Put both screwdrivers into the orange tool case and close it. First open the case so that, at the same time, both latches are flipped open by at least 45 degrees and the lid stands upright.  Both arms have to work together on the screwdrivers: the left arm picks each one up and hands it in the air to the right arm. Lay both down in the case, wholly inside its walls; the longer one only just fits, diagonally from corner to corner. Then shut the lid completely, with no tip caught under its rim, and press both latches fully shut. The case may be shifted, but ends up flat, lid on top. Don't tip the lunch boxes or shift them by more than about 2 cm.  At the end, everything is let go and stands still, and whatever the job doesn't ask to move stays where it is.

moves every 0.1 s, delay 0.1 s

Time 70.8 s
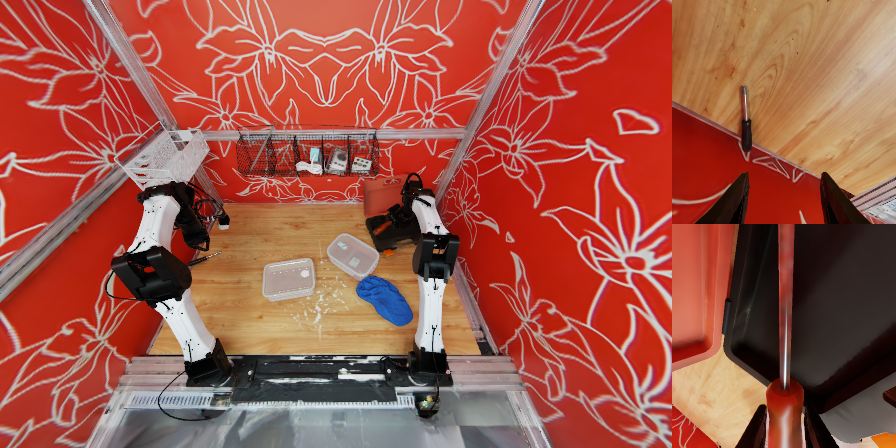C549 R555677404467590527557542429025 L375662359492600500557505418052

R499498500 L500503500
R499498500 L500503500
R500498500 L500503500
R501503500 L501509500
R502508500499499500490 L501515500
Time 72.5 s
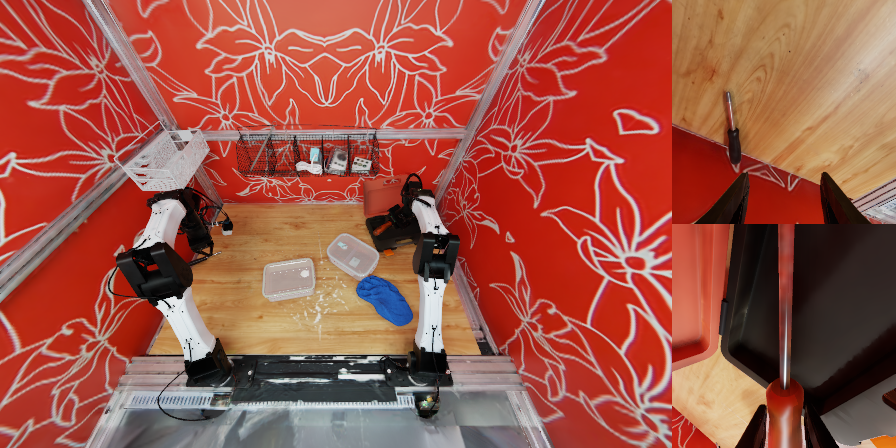C549 R555678404467590527557542429025 L375669358494600494557499418052

L501488499503500501500
L500490501504500501500
L500491503504500501500
L499492505505500501500
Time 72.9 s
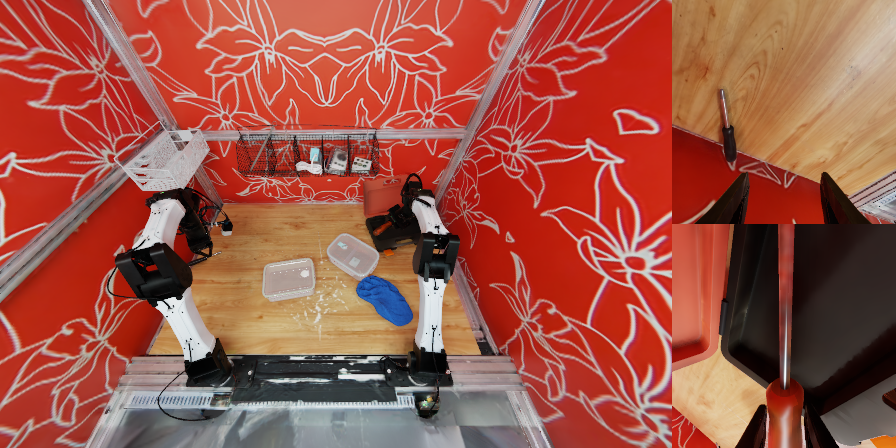C549 R555678404467590527557542429025 L376668355494600492557497418052

L499493506505500501500
L498495508505500502500
L498499508504500501500
L500509500
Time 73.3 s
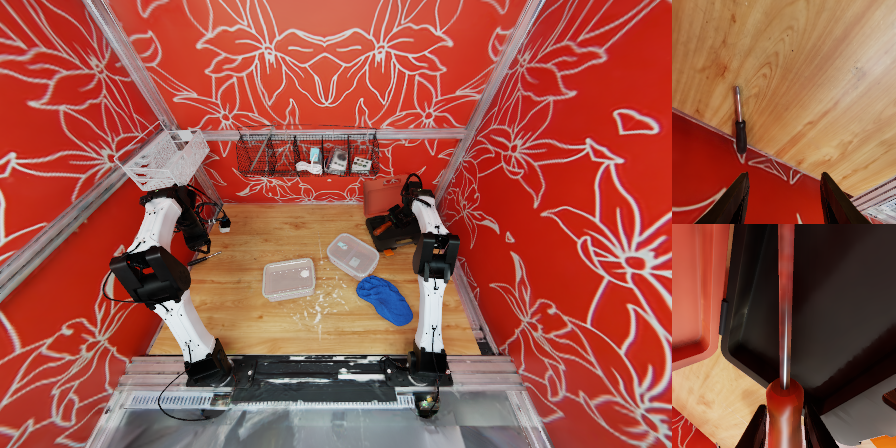C549 R555678404467590527557542429025 L375663359491600502557507418052

L501515496494500498500
L502515495493500498500
L502515495493500498500
L502514495494500498500
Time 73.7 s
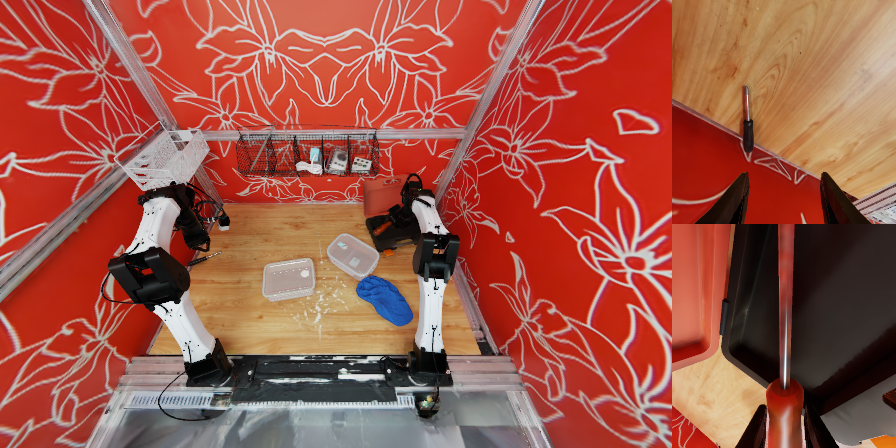C549 R555678404467590527557542429025 L375664359491600501557506418052

L502510495495500498500
L502504495497500499500
L501502497
L501502498
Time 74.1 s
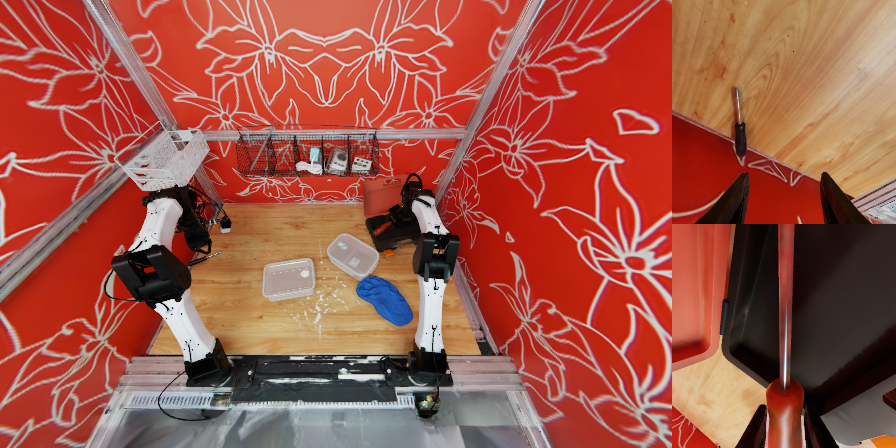C549 R555678404467590527557542429025 L375666358492600498557502418052

hold
hold
hold
hold
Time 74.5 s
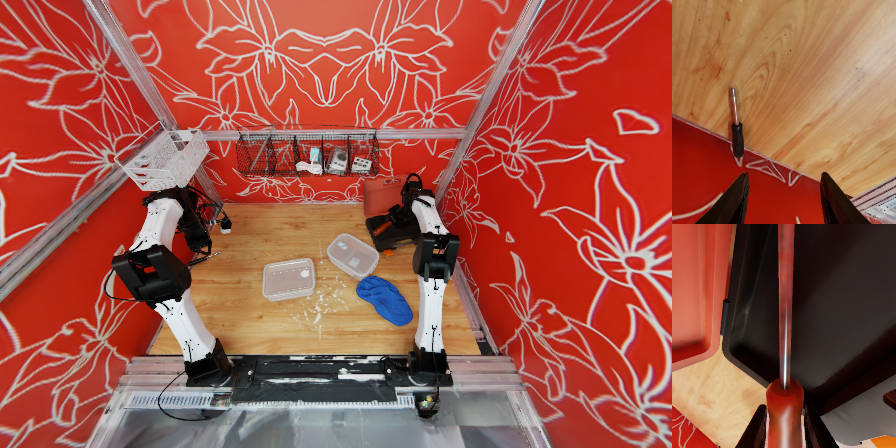C549 R555678404467590527557542430025 L375666357493600497557502418052

hold
R501506500 L501501497
R503512500498499500490 L503503494
R504521499497499500490 L505505488501501501500
R506529498495498500490 L506501486504501503500
R507534499495498499490 L504501488507501504500
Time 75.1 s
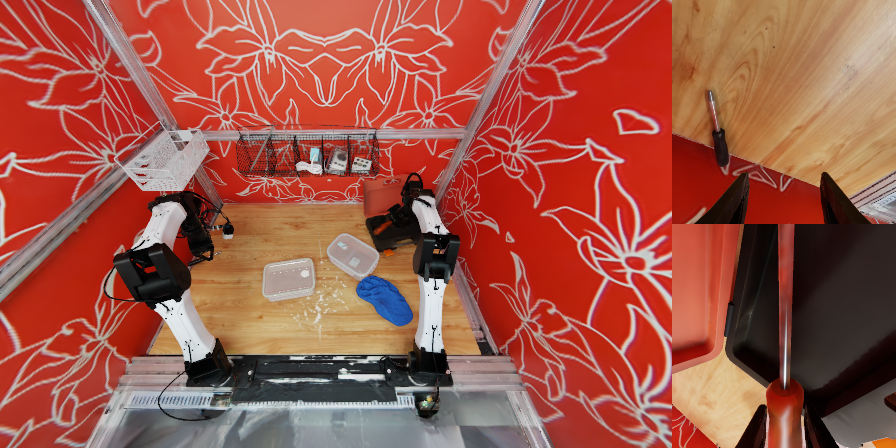C549 R556678405467590529557543430025 L377673351495599489557493418052

R508539499494498499490 L501502494510502506500
R509539502494498499490 L496513504510503507500
R511538504494498499490 L492524510509503508500
R511534504494498499490 L488528517509504509500
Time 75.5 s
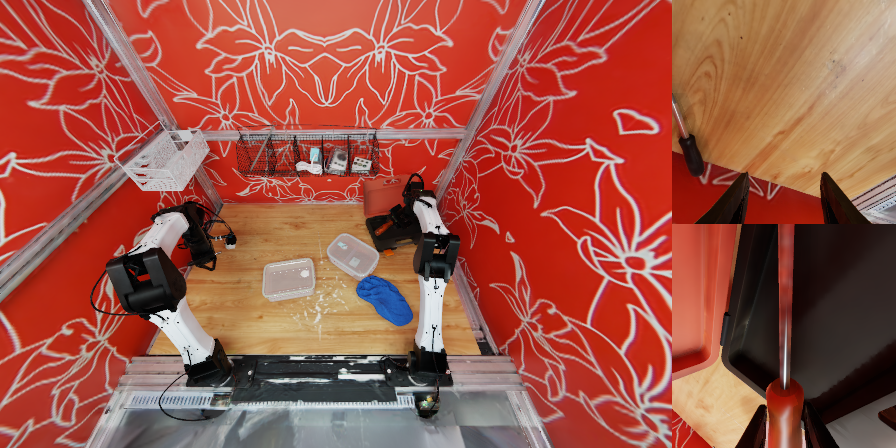C549 R558680407468590530558544431025 L378680346493599490557496418052

R511532501494499499490 L485528519510504509500
R506534495494499498490 L479520524509505509500
R502537492494499497490 L475515526508504508500
R500541491495499495490 L468509530507504508500
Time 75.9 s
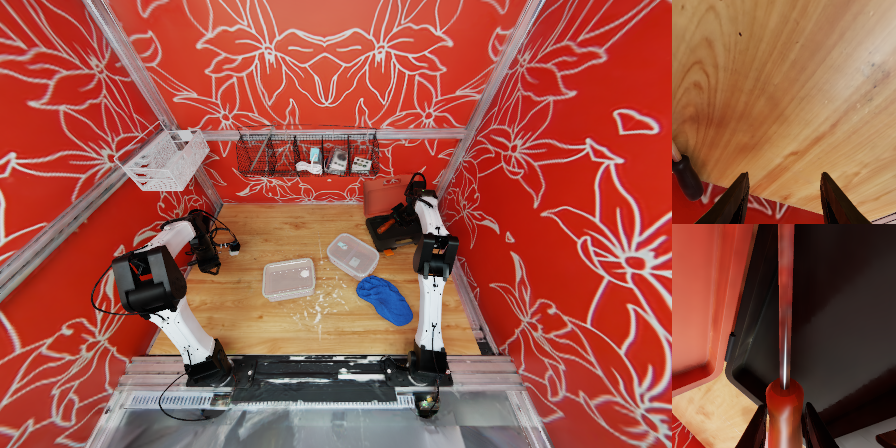C549 R560685409469590530559543432025 L375691350487599494553502415052

R500533493499499493490 L464503530506504507500
R501525494501500493490 L459496532506503508500
R500522494500501493490 L461493530506504507500
R499520497499501495490 L472494523504503506500
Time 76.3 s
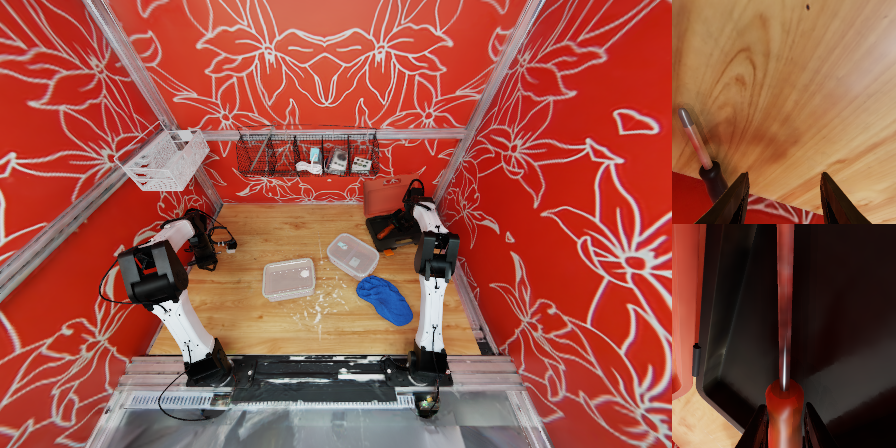C549 R561689408473591532561542433025 L365692357483599497552506415052

R499517497498501496490 L476495518503503505500
R499515496498501498490 L479495516503503505500
R499514495497501498490 L479495516503502505500
R498513494496501498490 L480494514502502504500
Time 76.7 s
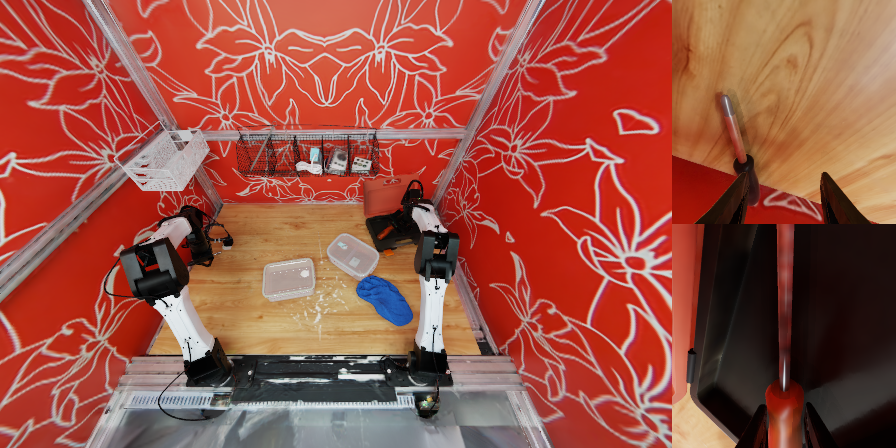C549 R561690408474590534562542434025 L360693361481598499549509413052

R498513494496501498490 L483494512502502504500
R498512494496500499490 L485494510502502503500
R498511494496500500490 L487494507502501503500
R498509494496500501490 L486494509502501503500
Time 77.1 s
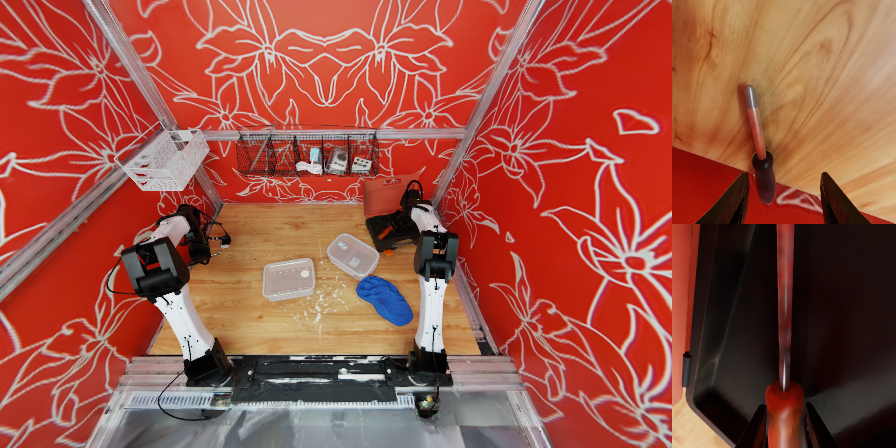C549 R561691408476591534562541434025 L357693363479598499548510413052

R498509494496500501490 L486495509502501503500
R498509494497500501490 L486495509502501503500
R498509494497500501490 L489495507501500503500
R499509494497500500490 L491494505501500503500
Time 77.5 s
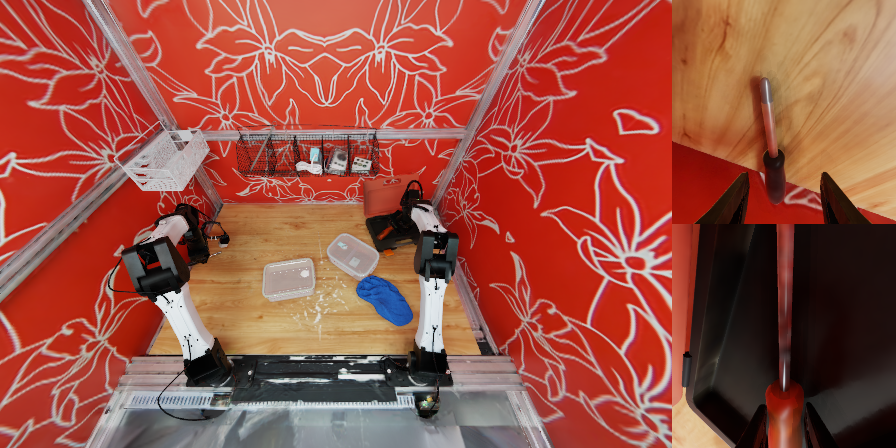C549 R561691408476591534562541434025 L355694365479598500548510413052

R499509495497500500490 L493494505502500503500
R499508495497500500490 L493494504
R499508496497500500490 L494494504
R499508496497500500490 L494494504
R499508496 L494494504
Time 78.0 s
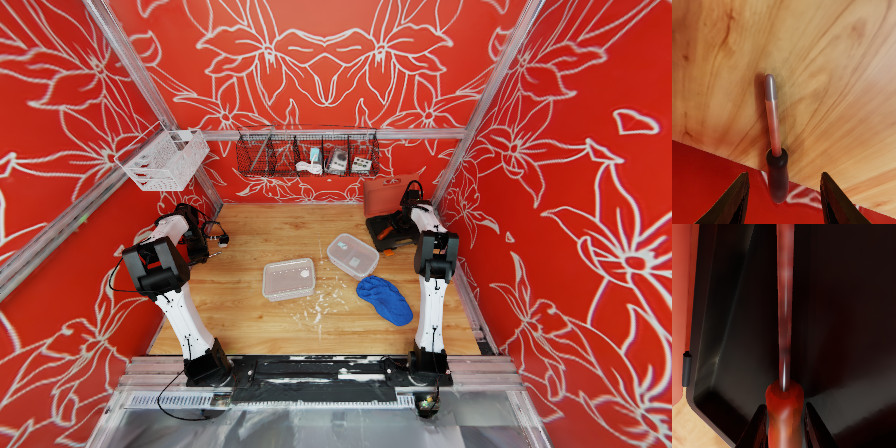C549 R561691408476591534562541434025 L354693365478597499547510413052

R499507496 L495494504
R499507496 L496495504
R499507496 L497496503
R499507496 L499496502
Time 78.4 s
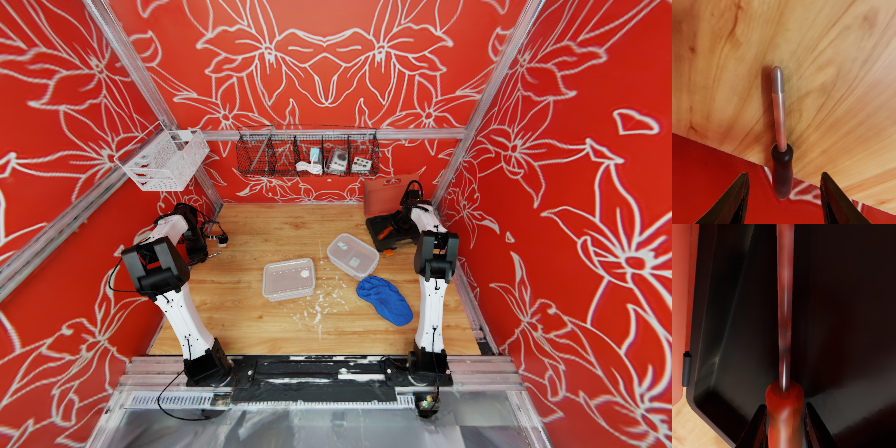C549 R561691408476591534562541434025 L353693365476597500547512413052

R499507496 L500497501
R499507496 L500497501
R499507496 L500497501
R499507496 L500497501
R499506496
R499506497
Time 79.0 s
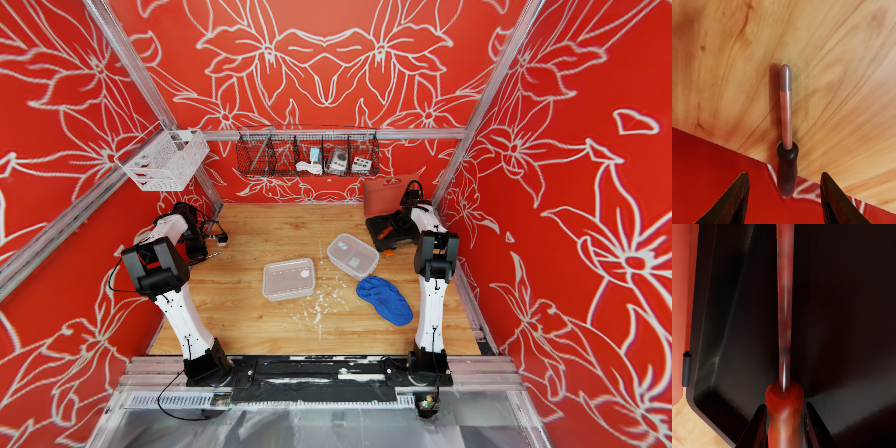C549 R561691408476591534562541433025 L352692366476597501547513413052

R499506497
R499506497
R499506497
R499506497
R498503495497500502490
R498499494496499503490
R497495493494499504490
R496490491493499505490
R494487489493499507490
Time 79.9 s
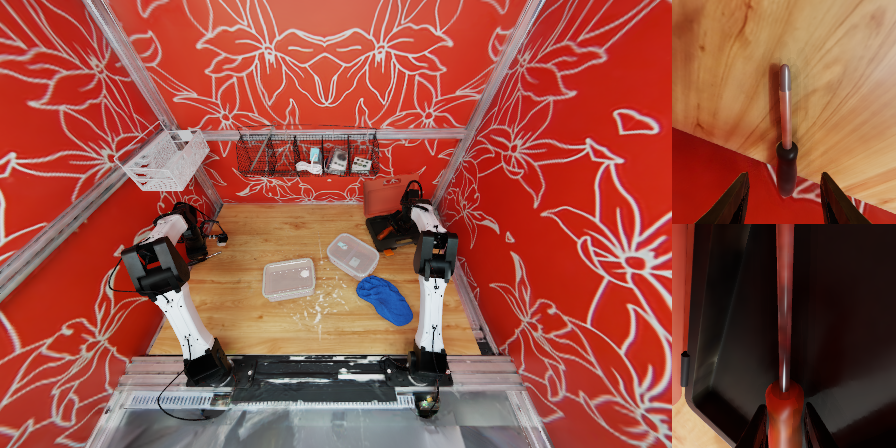C549 R561691408476592531562539432025 L353692366476597501547513413052

R492485488494499507490
R491482492498499507490
R492480496501499505490
R491480498503499505490
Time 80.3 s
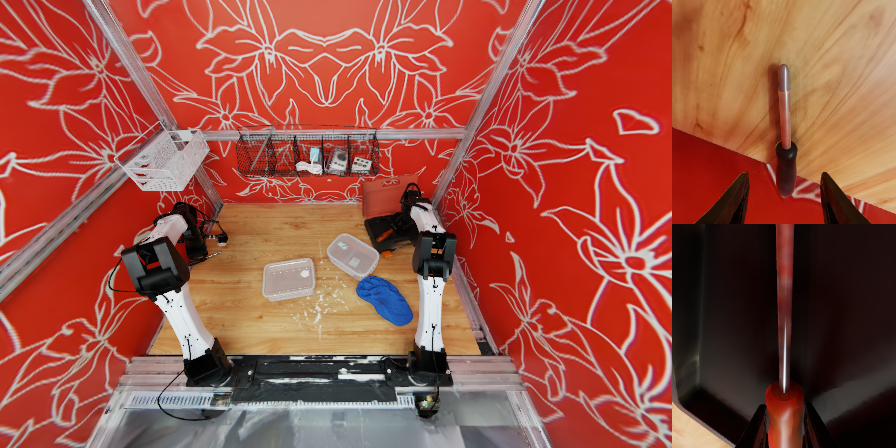C549 R560692404473593523560536428025 L353692366476597501547513413052

R490480497503499505490
R490482497501498507490
R490483498499498509490
R490483498499498509490
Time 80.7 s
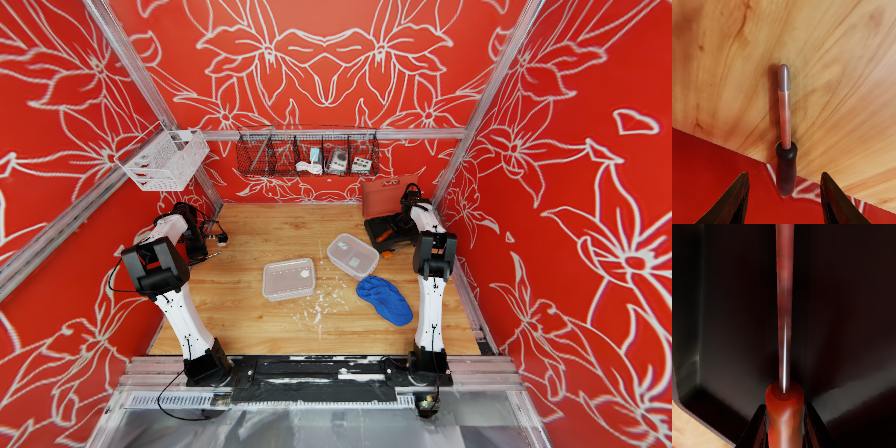C549 R559692403471593522559535428025 L353692366476597501547513413052

R491484500501498508490
R492484501502499507490
R493484501503499506490
R493484501503499506490
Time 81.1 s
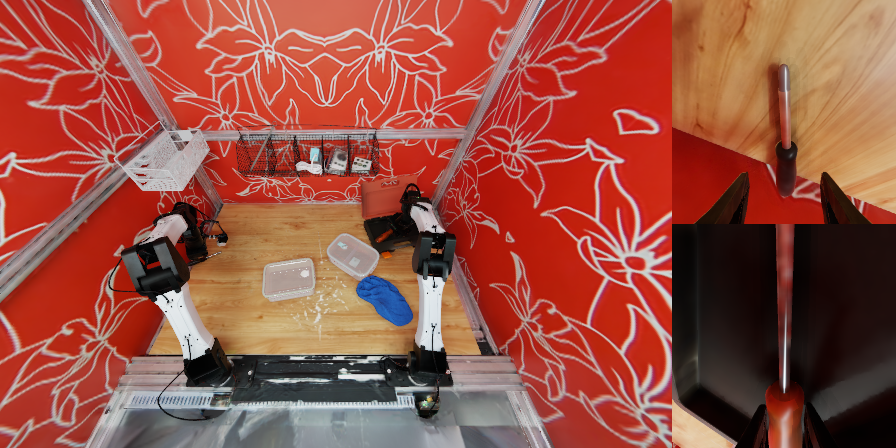C549 R559692403470593521559535427025 L353692366476597501547513413052

R493484501503499506490
R493484501503499506490
R494484502503499506490
R496485503503499504490
R499485505504499502490
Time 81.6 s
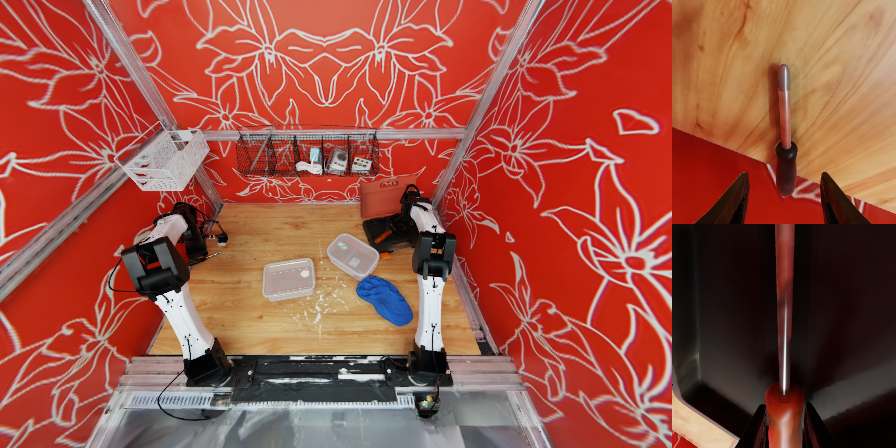C549 R557692401465592518558536427025 L353692366476597501547513413052

R501486506504500501490
R503487508505500499490
R504488509505500498490
R505489510506500498490
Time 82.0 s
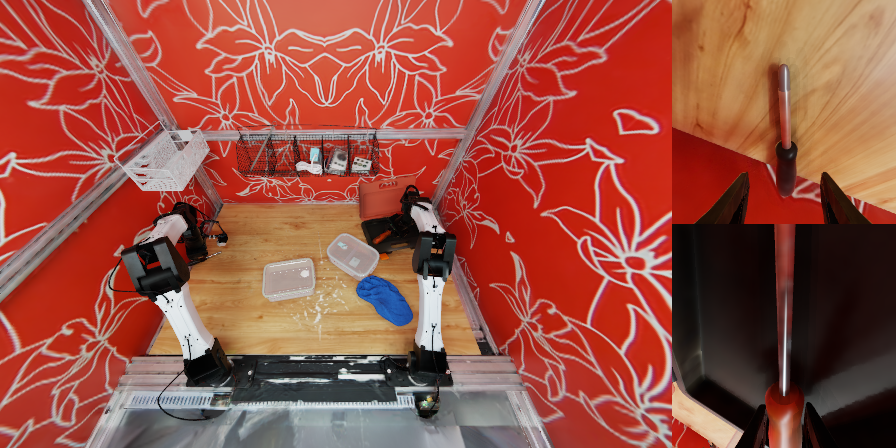C549 R555690400463591517557537427025 L353692366476597501547513413052

R505491510506500497490
R506494510506500497490
R506495509505500497490
R506495508505500497490
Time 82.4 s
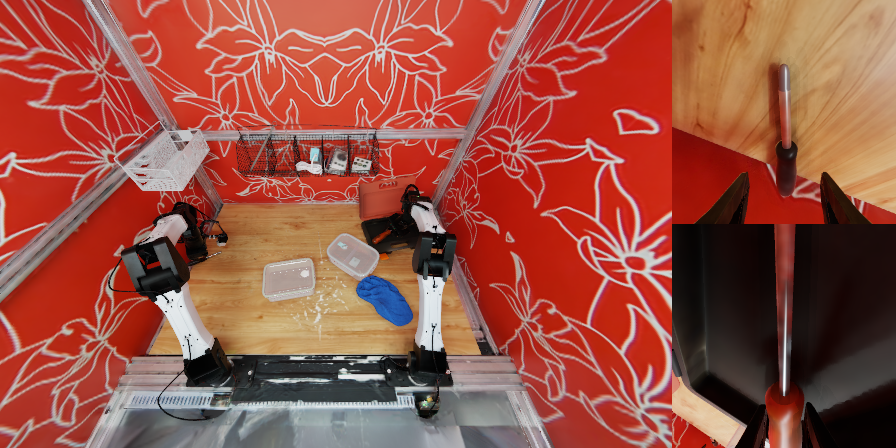C549 R555690401462591517557538427025 L353692366476597501547513413052

R505495508505500497490
R504496506504500497490
R503498503502500497490
R502501501
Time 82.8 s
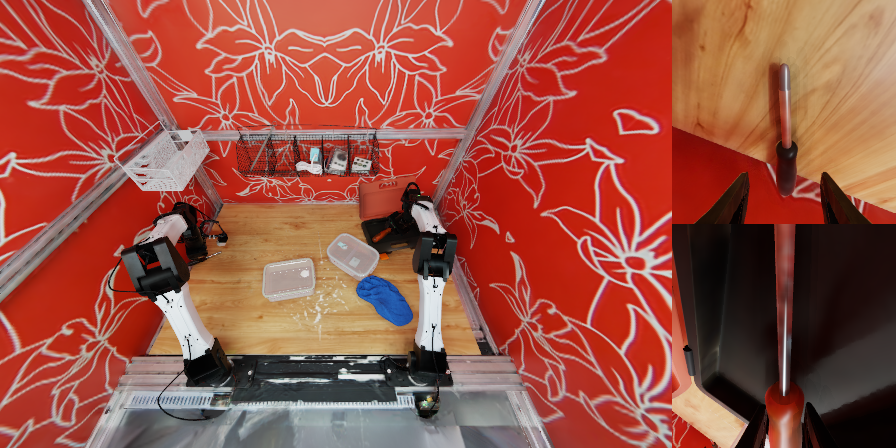C549 R556688402463591521557540428025 L353692366476597501547513413052

R502502501
R502502501
R502502501
R501502501
R501502501
R501502501
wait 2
